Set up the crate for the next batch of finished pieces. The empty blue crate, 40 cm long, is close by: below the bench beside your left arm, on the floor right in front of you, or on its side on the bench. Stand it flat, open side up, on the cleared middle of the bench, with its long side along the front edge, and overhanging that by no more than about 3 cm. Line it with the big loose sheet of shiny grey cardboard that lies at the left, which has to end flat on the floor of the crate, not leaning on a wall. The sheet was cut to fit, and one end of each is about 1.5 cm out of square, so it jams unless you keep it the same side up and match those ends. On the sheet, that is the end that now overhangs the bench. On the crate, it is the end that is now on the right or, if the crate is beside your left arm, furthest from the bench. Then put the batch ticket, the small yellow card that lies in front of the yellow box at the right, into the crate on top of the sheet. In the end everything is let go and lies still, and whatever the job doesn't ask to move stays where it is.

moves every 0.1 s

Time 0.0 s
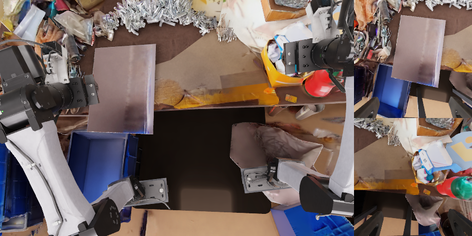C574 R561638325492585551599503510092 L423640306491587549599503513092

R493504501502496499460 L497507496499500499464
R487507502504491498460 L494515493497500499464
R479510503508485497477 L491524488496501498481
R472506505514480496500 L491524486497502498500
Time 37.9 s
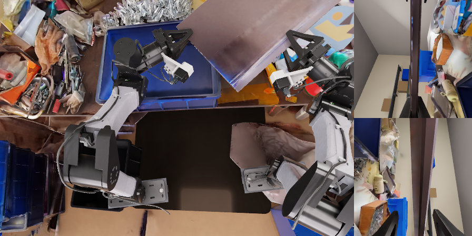C574 R552643339434500575500400499050 L494648351588496547503600501007

R498502500495496503500
R499503500495497503500
R499505500495498503500
R500505500496499503500
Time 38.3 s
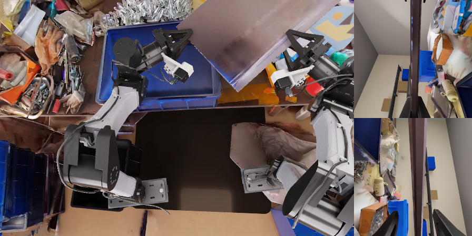C574 R552643339432500573501400501050 L494648351588496547503600501007

R500505501497500502500
R500503501
hold
hold
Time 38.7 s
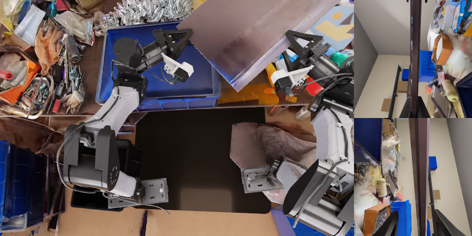C574 R552644339432501573503400504050 L494648351588496547503600501007

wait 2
R499498502
R497496503
R498496503501501500460
R498496503501501500460
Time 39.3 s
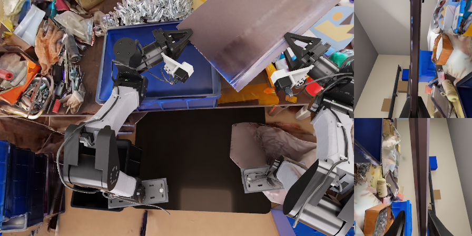C574 R552643339432501573503400504021 L494649351588497547503600501007

R499496503501501500469
R499498502501501500490
R499498502500500500493 L501498501
R499498502500500500493
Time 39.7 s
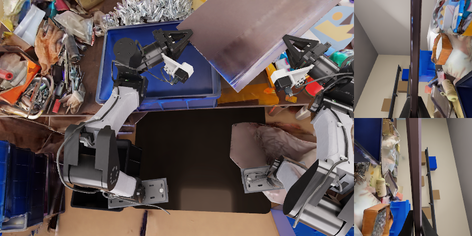C574 R552643339432501573502400503008 L494649351588497547503600502007

R499498502500500500493
R499498502 L501499501500500500540
R499499502 L501499501500500500540
R500497501 L500501501499500500533
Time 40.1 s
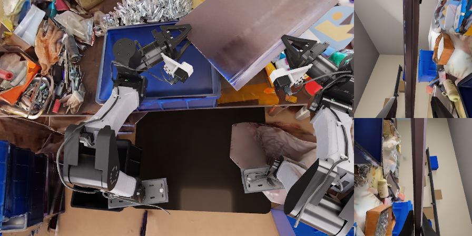C574 R551644340432502573504400506008 L494648351588495547504600503047

R501495500503501499494 L500502501499500501506
R501494499503501498494 L500502501
R501494499504500498494 L500502501
R500494499504500498494 L500503501
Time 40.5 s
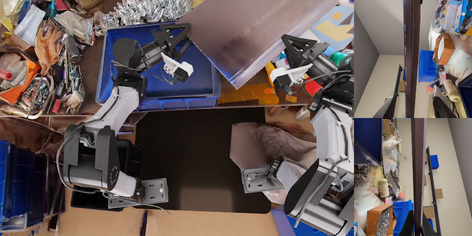C574 R552644340432502574505400507007 L494647351588495547504600503051

R500495499504500498494 L500504501
R500495499503500498494 L487505494
R500496499 L474505487
R500498499 L472504485
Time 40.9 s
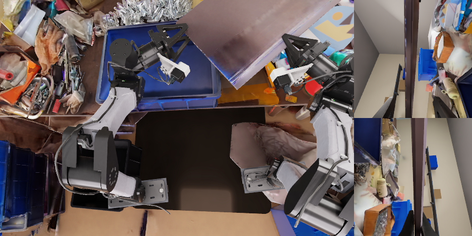C574 R552643340432501574504400505007 L490647350587496548504600502051

R500498499 L467501482498498501500
R500498499 L467498481496497501500
L462498480493495502500
L472502485493497501500
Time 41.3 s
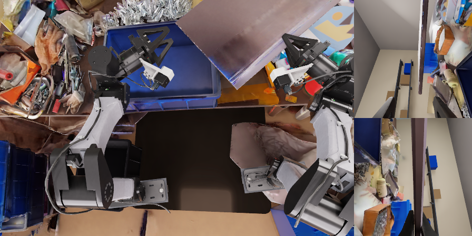C574 R552643340432501574504400505007 L478642346584496554503600504051

R494499499500501499494 L473504487490495501500
R488499499500502499494 L471507489486493502500
R483500499499503499494 L463504488484490502500
R486504500497503500494 L471503489487492502500
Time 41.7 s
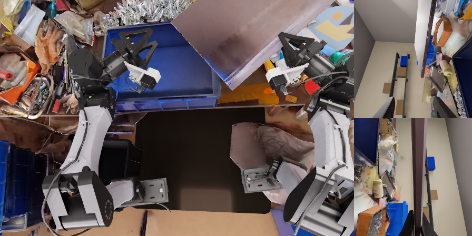C574 R548640339432500573501400501007 L467639342579501562502600496051

R485510502494506501494 L472500490487492501500
R482514503492508502494 L470499491487491501500
R476515502492509502494 L461495489486488501500
R484517501492508502494 L472496490490491501500
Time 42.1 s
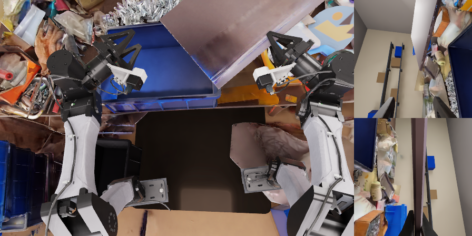C574 R540638339434500575501400501007 L457635339571507570502599488051

R484521501491510501494 L473496489489491501500
R480524502489512501494 L470499489487490500500
R470524501489513500494 L461497488486487500500
R481521500491511500494 L472499489490490500500
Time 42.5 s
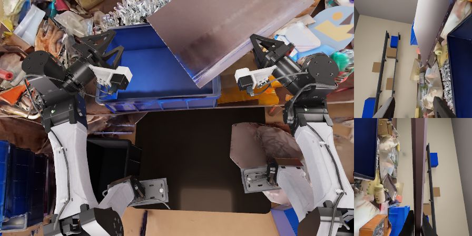C574 R529639338437503578501400505007 L446630335563513577503598480051

R487522502491513499494 L474499487490490500500
R487522503490515498494 L471500487488489500500
R478520501490515498494 L461495486488485500500
R472516497491513498494 L459492483488484501500
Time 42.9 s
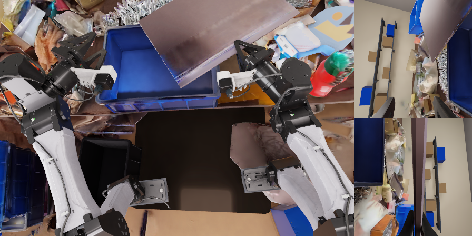C574 R519643337443511581499401513007 L436626331552519583505596474051

R476509499493516498494 L461495481487485500500
R480503501495517498494 L462497481486485499500
R478498502496518499494 L462500481485485498500
R476499503495519500494 L462504482484485498500
